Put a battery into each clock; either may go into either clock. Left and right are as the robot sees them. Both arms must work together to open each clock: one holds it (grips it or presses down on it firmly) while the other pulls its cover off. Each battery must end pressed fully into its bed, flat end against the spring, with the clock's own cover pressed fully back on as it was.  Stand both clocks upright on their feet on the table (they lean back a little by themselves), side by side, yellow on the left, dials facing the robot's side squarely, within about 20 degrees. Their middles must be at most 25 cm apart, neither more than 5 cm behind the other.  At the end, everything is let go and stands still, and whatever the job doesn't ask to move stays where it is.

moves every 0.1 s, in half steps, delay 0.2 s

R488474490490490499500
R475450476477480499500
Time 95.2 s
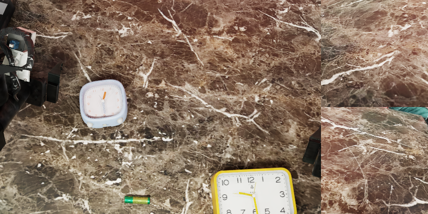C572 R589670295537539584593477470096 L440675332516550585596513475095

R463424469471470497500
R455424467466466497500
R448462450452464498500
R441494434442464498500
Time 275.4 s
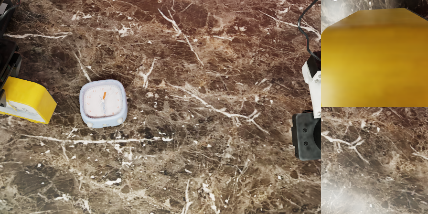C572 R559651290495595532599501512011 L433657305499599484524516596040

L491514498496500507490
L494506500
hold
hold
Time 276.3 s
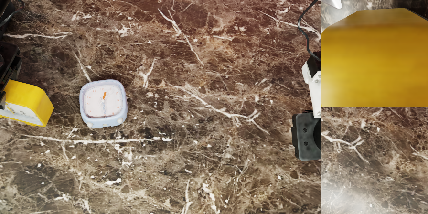C572 R559651290495595532599501512011 L432659305495598482523519595040

hold
L501516498
L501530498
L501530498
L502528504
L504526508
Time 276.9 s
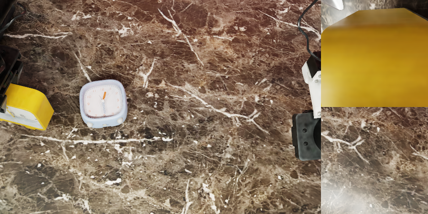C572 R559651290495595532599501512011 L431663303495598480523521595040

L504526508
L504520508
L504518508
L502518507
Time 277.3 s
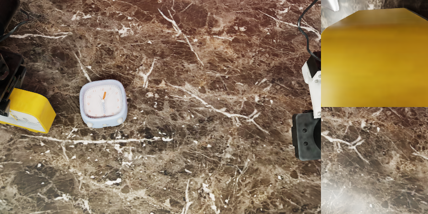C572 R559651290495595532599501512011 L431666303495598481523520595040

L502520504
L502520504
L502516504
L502510504
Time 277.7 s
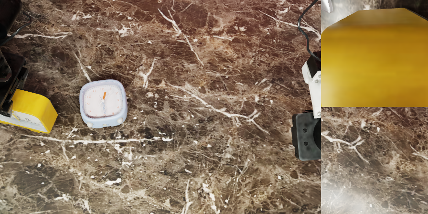C572 R559651290495595532599501512011 L431669304495598481523519595040

L502504504
L500502503
L502502501
hold
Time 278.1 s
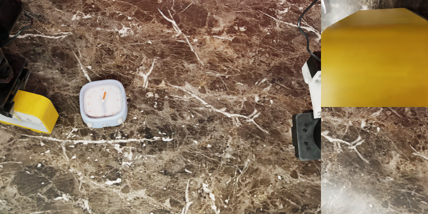C572 R559651290495595532599501512011 L432670304495598482523519596040

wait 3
L502508501
L502514501
L500514500
L500510500
L500510500
L500510500
L500510500
L500510500
L500510500
L500510500
R472502502503500500540 L500508500
R442506503504498501540 L500506500
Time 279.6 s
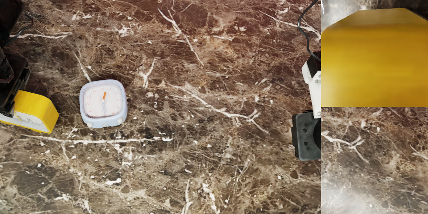C572 R559651290495595532599501512011 L432670304495598482523519596040

R417508505507500501540 L500504500
R438502508507502501540
R443500512510506501537 L500504500498500499533
R439502514510506501517 L500504500500500500533
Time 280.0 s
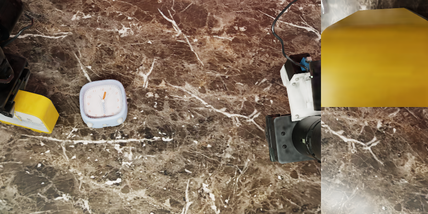C572 R548652289494594532599501516079 L432670304495598482523519596040

R425506515510506501500 L500504500500500500522
R438504511507504501500
R441502513509508502500 L502484504501500498500
R439498516512508502500 L502464507504500498500
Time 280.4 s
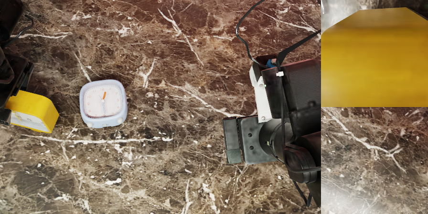C572 R537654290493594535598501517095 L432671304495598482523519595071

R424498519513508500500 L504448511507500498500
R438494518512504502500 L502450510507500498500
R439488522513506503500 L502444501510500498500
R433480527517508504500 L500438494512500495500
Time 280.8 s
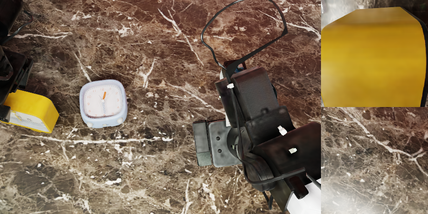C572 R526657289494593535598499517095 L432667306496599484523517596071

R416480531519506503500 L500424494517500496500
R430480524516504503500 L501436498515500495500
R434482525515506504500 L499440492515500495500
R431480526517508504500 L496444480514500496500
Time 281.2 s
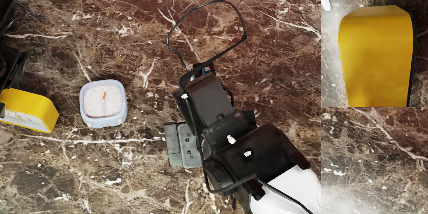C572 R515658290494592539598499518095 L432660306497599490523511597071

R416482528517506504500 L495436475517500496500
R431482523515504504500 L495448478514500496500
R434482522515506504500 L497468482507500498500
R430482524515506504500 L498486487
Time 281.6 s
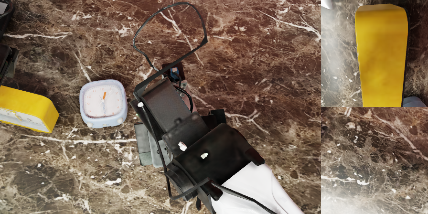C572 R504659291494591542598498519095 L431653304499600498523502597071

R414482527517506504500 L499492492
R432484518515504504500 L499492492
R437484515513504503500 L500492494
R445480519513506503500 L500492494
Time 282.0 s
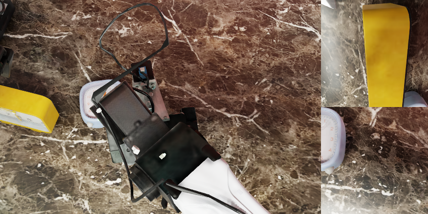C572 R493660292494589545598498519095 L431652303499600498523502597071

R441480523515506504500 L500492494
R449486514512504502500 L500492494
R458488509510504501500 L500492494
R466484513509504502500 L500492494
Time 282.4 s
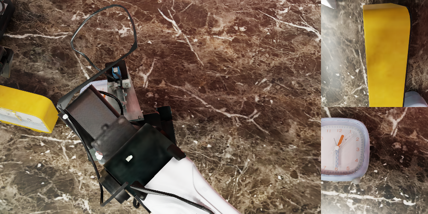C572 R485661294493587548598498518095 L431652303499600498523502597071

R471482512509504502500 L500492497
R475482511509504502500 L501494498
R477484509507504501500 L500494500
R477486509507504501500 L500494500
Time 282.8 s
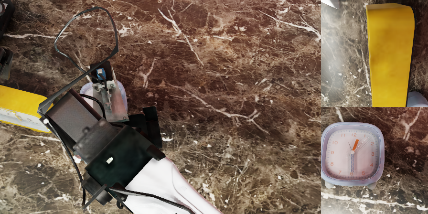C572 R481661294493586550598498518095 L431652302499600497523503597071

R477486509507504501500 L500494500
R479486509507502501500 L502492501
R486486507506502500500 L500494500
R489484507506502500500 L500494500
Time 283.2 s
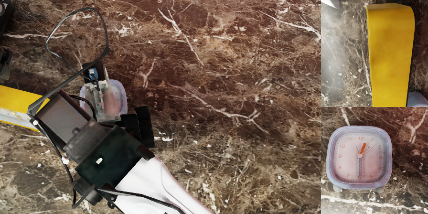C572 R478661295493586551598498518095 L431652302499600497523503597071

R492484506506504500500 L502492501
R492484506506504500500 L502494501
R494484508504502501500 L500494500
R495484506 L500494500
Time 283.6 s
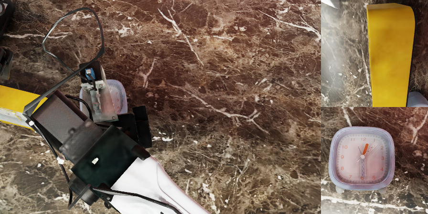C572 R477661295493586551598498517095 L431652302499600497523503597071

R495486506 L502494501
R495484506 L502494501
R495486506 L500494500
R495484506 L500494500
R495484506 L502494501
R495486506 L502494501
R495486506 L500494500
R495484506 L500494500
R495484506 L502492501
R495486506 L502494501
R495486506 L502494501
R495484506 L500494500
R495484506 L500494500
R495486506 L502494501
R495486506 L500494500
R495486506 L500494500
R495484506 L502494501
R495486506 L502494501
R495486506 L502494501
R493486505 L502494501
R490484499 L500494500
R491484498 L500494500
R491486498 L500494500
R494486500
R495486503
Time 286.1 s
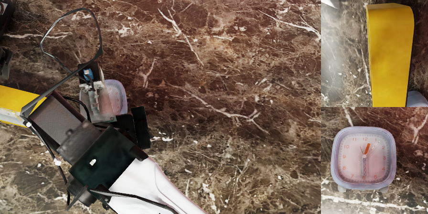C572 R477661294493586551598498518095 L431652302499600498523502597071

R496486505
R496486505
R496486505
R496486505
R496486505
R496486505
R496486505
R495486503
R496492502
hold
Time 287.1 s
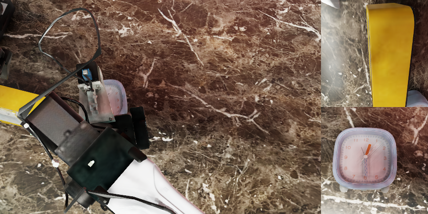C572 R476659295493585552599498517095 L431651302499600498523502597071

hold
hold
R495528512
R488554524499502502500
R486552522
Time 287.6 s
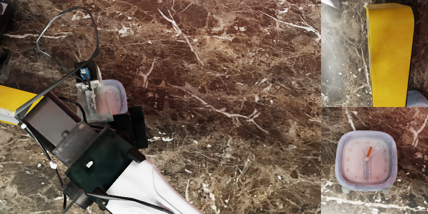C572 R476659295493585553599498517095 L431651302499600498523502597071

R486562525
R488558524
R489546522
R496554515
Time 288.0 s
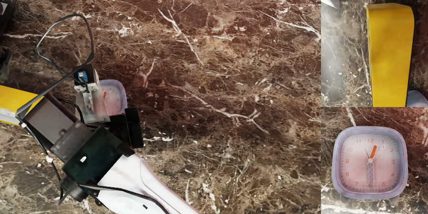C572 R473668297494585552599497517095 L431651302499600498523502597071

R504556508
R505556504498502499500
R505546504
R505540504
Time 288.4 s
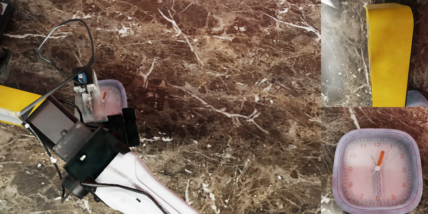C572 R472674298493585553599498516095 L431651302499600498523502597071

R507536504
R509536502
R512540502
R512540502
